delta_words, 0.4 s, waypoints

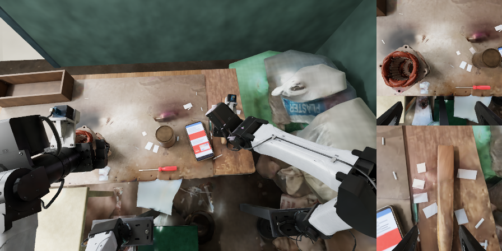R 143 660 252, 4 86 51, 100 1 -9, 54. L -265 473 113, -3 88 48, 100 0 6, 94. Camera 727, 0 94 35, 100 0 0

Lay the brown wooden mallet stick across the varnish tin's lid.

R right 9 up 3 away 5 cw 1 tipright 2 open 1 L open 1
